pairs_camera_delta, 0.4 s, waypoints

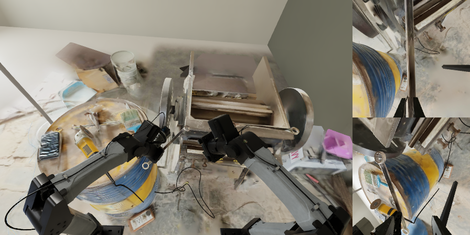R 109 122 692, -35 18 92, 44 90 -1, 47. L -79 156 758, 31 29 91, 76 50 -42, 11. Camera 838, 3 -64 -77

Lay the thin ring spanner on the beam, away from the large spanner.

R: position x=-16 y=+17 z=+41 rotation rx=+0.8 ry=+0.8 rz=+0.1 grip=+1 | L: position x=+60 y=+38 z=-31 rotation rx=+0.6 ry=+11.4 rz=+11.3 grip=-11
